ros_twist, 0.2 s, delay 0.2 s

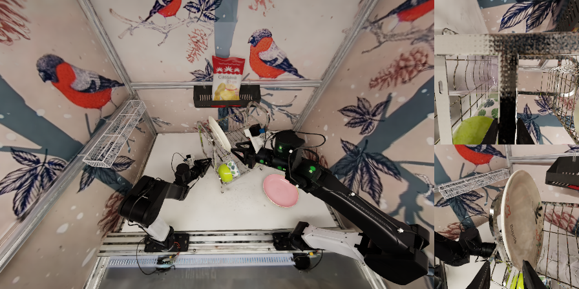R 275 -13 386, 54 80 -24, 79 -59 -16, 32. L 372 108 146, 71 -70 -10, 6 -8 100, 19. Camera -48 62 797, 64 0 -77, -1 -100 -1

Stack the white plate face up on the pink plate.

right_twist: {linear: {x: -0.001, y: 0.000, z: 0.008}, angular: {x: 0.02, y: -0.01, z: 0.00}}
right_gripper: {position: 0.034}
left_twist: {linear: {x: 0.000, y: 0.000, z: 0.000}, angular: {x: 0.00, y: 0.00, z: 0.00}}
left_gripper: {position: 0.005}
